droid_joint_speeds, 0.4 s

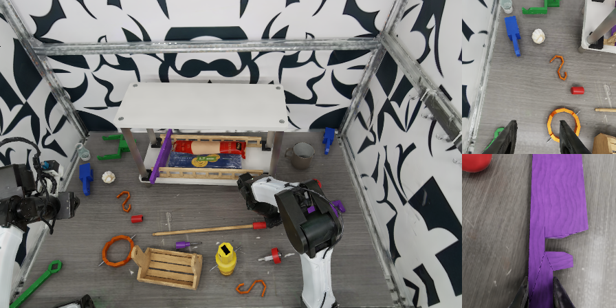R joints 25 116 69 -52 37 104, 328 -262 14, 14 -59 -79, -97 -24 1, 24. L joints 17 60 64 -58 7 11, 267 367 225, 57 6 -82, 10 -100 0, 45. Camera -110 -83 889, 63 0 -77, -1 -100 -1

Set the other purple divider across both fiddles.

[-0.02, 0.00, 0.02, -0.01, -0.02, 0.02, 1.00, 0.00, 0.00, 0.00, 0.00, 0.00, 0.00, 0.52]
